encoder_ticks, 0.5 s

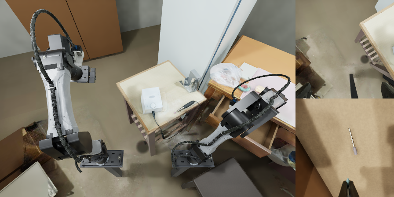R joints -59 102 75 -63 -1 -94, 166 -503 74, 1 1 -100, 57 -82 0, 4. L joints 14 76 98 -83 5 12, 274 283 308, 48 3 -88, 2 -100 -3, 93. Camera -171 6 835, 54 -1 -84, 0 -100 1
1374,3209,2898,1334,2038,977,4,2206,2917,3167,1100,2105,2185,93

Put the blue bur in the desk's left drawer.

1360,3242,2866,1387,2017,911,0,2206,2917,3167,1100,2105,2185,93
